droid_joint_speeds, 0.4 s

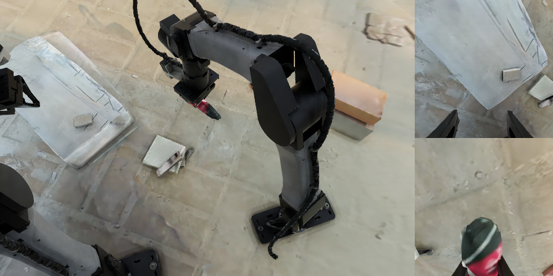R joints 21 118 93 -67 0 -11, 357 -85 61, -3 -1 -100, 53 -85 -1, 25. L joints 16 115 117 -90 13 22, 380 293 192, 11 -19 -98, -11 -98 18, 55. Camera -2 15 697, 36 -13 -92, -31 -95 2

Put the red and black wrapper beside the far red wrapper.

[-0.33, 0.09, 0.13, -0.04, 0.01, 0.36, 1.00, 0.00, -0.02, -0.03, 0.02, 0.01, -0.01, 0.41]
